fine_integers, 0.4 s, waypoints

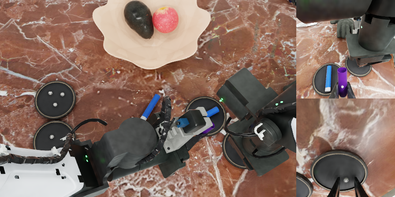R 150 -185 18, -1 0 -100, -86 -50 1, 24. L 172 -85 86, 37 -84 -39, -91 -41 0, 13. Camera 4 2 718, 35 1 -94, 1 -100 -1
15010,-18540,1815,27164,-15588,-134,2352,17220,-8496,8641,18580,-12063,12220,1283

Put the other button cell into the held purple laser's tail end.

15128,-18460,1585,27068,-15621,-25,244,17240,-8529,8690,18607,-12049,12182,624
